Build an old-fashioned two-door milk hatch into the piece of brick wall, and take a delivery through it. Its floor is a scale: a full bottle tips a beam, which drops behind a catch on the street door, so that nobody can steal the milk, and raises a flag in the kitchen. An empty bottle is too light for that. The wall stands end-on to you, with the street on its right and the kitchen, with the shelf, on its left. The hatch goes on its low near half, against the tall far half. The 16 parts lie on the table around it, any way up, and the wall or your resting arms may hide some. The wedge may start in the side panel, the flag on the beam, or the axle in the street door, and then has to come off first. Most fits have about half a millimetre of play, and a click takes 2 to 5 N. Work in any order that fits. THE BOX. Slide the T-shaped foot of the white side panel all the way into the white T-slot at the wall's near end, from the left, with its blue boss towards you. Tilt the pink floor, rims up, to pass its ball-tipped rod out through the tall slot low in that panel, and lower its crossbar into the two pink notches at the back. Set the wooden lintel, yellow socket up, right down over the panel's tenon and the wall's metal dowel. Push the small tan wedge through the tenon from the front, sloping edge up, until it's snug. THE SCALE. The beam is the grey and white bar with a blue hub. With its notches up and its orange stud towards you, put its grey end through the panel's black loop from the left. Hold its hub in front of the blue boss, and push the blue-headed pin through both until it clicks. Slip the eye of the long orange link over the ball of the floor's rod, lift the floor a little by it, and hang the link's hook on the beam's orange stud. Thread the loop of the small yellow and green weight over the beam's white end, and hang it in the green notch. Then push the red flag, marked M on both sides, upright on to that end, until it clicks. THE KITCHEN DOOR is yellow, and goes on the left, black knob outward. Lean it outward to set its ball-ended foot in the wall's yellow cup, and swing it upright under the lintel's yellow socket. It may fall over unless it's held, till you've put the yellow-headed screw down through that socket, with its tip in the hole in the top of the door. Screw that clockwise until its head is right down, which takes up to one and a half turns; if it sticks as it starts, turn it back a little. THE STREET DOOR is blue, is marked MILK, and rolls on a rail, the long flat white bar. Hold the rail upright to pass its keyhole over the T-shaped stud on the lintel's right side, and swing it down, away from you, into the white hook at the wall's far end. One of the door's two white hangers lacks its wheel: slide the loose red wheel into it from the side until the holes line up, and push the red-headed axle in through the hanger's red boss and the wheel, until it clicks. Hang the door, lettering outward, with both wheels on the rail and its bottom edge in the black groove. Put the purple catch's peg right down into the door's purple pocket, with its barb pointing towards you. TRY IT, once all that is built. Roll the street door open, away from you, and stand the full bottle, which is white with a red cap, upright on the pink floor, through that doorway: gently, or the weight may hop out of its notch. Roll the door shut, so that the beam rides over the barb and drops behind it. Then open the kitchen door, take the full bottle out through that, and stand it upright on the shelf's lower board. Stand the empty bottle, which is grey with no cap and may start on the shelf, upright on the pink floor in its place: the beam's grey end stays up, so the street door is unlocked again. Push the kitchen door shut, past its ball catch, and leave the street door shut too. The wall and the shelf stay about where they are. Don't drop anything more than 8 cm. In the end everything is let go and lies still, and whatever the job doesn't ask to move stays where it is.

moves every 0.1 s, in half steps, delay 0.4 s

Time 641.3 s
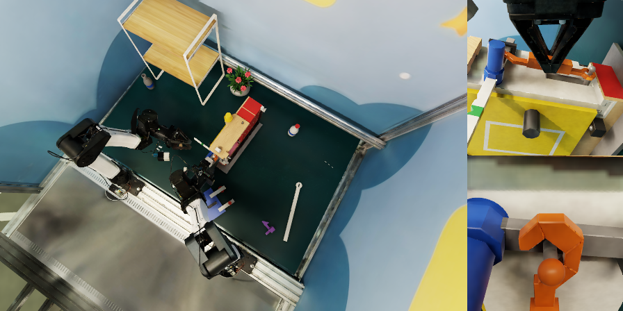C578 R482727294558525578580499440011 L454722308592510462482597481050

R503502498
R502504496
hold
hold
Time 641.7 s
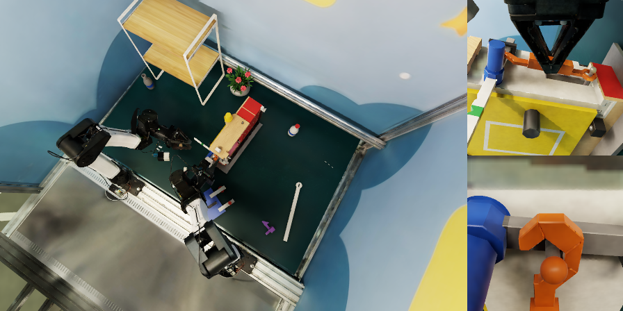C578 R482727294558524578580499440011 L454722308592510462482597481050

hold
hold
hold
R500500500503500501514
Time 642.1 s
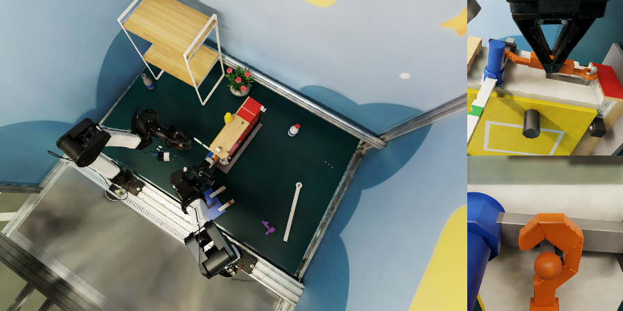C578 R482728294558524578580500440011 L454722308592510462482597481050

R501498502503500501508
R499498503502500499506
hold
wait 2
R494500480495502496500 L507498500493486504500
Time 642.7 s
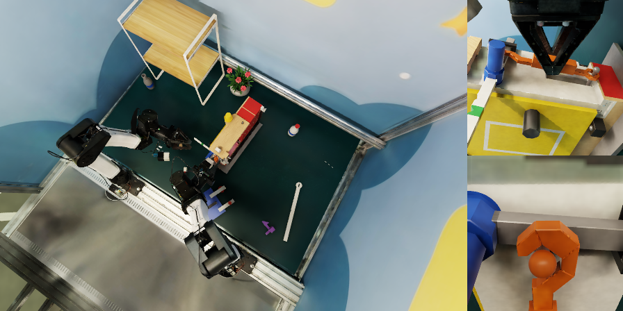C578 R482728294558524578580501440021 L454722308592510462482597481050

R489502460494504494500 L514494500487470506500
R471490450491496494500 L511502488477460512500
R460472452493490497500 L509502473471458514500
R474448467494476494500 L503500475466462517500
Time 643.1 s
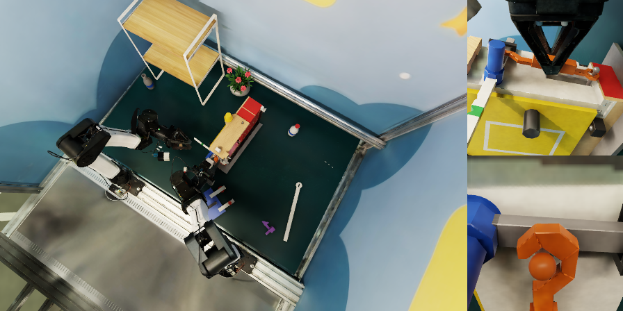C578 R482728294558523578580501440019 L454722308592510462482596481050

R493438481492466491500 L499504479462464522500
R509444485486456485500 L494506487458468524500
R507450489480448484500 L490516485452470528500
R502454489479444482500 L486522485449472532500
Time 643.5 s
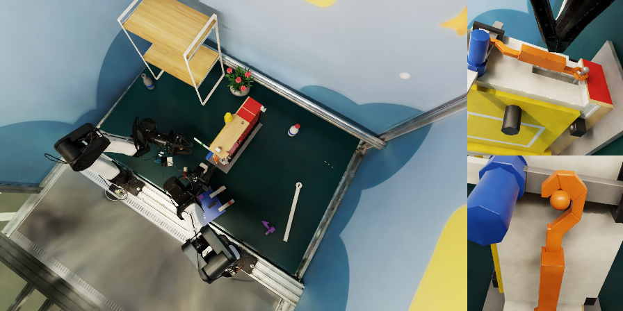C578 R476728287555525580583495444019 L455726304596515475477591467050

R499456487477442482500 L485526484446472534500
R495460484477438482500 L483524487446472534500
R497466481474436481500 L481526488444474535500
R497472476473434479500 L480524491444472535500
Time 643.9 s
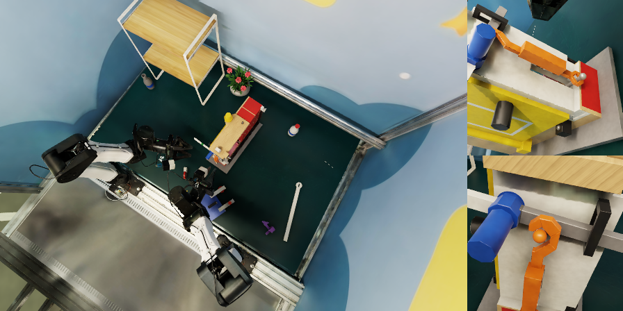C578 R479720283542527587591487460019 L455725301597521485474582448050

R493476471473434479500 L484516494446472534500
R491476470474436481500 L486506497450472529500
R490470473478438483500 L487504499453470530500
R493458481485448488500 L486506500454468529500
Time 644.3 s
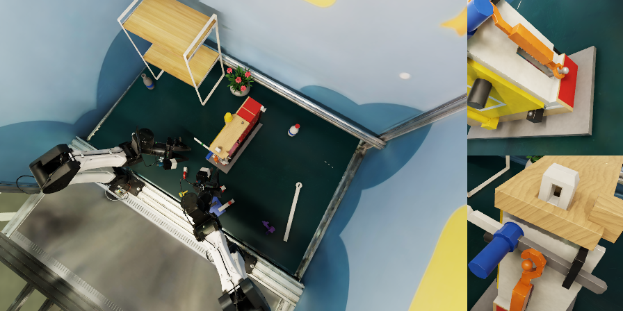C578 R482711280523531592596480483019 L452728299594533491471563428050

R493446485493456493500 L486504497456468528500
R492446488497464495500 L486500500458466527500
R495446492499472498500 L486498500461466527500
R491458494500478500500 L487494501464464525500
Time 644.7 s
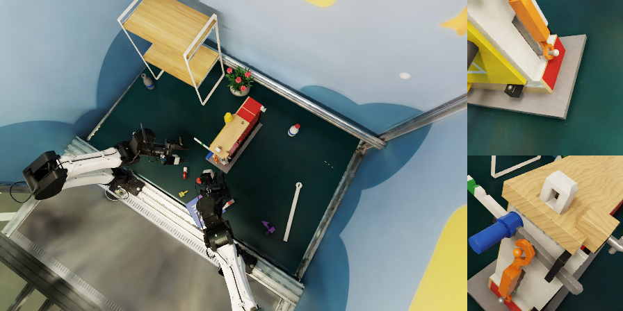C578 R486707277505540591595471507019 L450729299589545494474540412050

R486468492501482502500 L487494501465462527500
R483476492504484502500 L484496501467460526496
R485474495505488504500 L485494502468458525500
R488470496508490505500 L483494504471456525500
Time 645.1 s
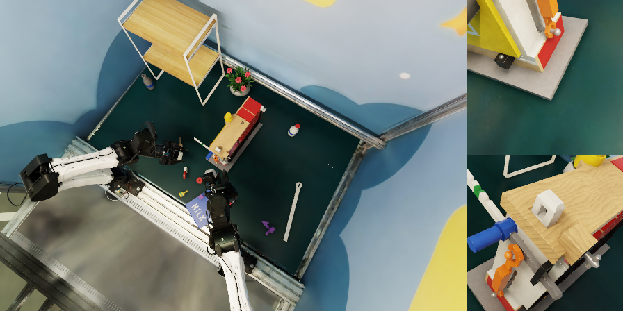C578 R489701276497543590593468518019 L448730299582557497484518403050

R491470496508492505500 L483492504473456524500
R492472498507494503500 L483492504475454523500
R493478500505496504500 L482494505477452524500
R497490502 L480498506478450526500
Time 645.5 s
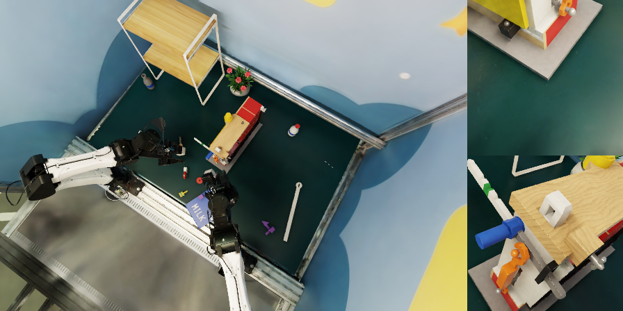C578 R488701275493545589592468523019 L446731299574568501501501400047

L481498507481448526500
L479498508484446524500
L478498507486446523500
L478496507491444523500
